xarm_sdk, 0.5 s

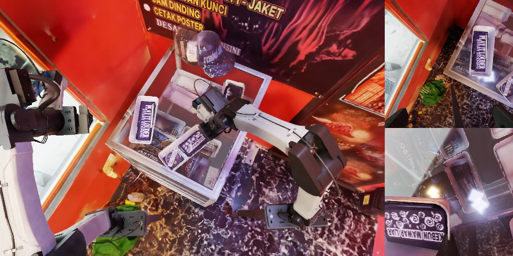R 305 -18 39, 6 31 -95, 58 -78 -22, 2. L 272 349 294, 43 -2 -90, -2 -100 1, 92. Camera 26 38 847, 35 -1 -94, -5 -100 -1
right.set_servo_cartesian([305.4, -18.3, 39.0, -166.9, -13.2, 33.6])
right.set_gripper_position(16)
left.set_servo_cartesian([271.9, 349.4, 294.2, 179.4, -25.6, -0.6])
left.set_gripper_position(850)

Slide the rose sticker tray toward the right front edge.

right.set_servo_cartesian([293.4, -46.9, 39.5, -167.4, -13.6, 22.2])
right.set_gripper_position(0)
left.set_servo_cartesian([272.0, 349.4, 294.3, 179.4, -25.7, -0.7])
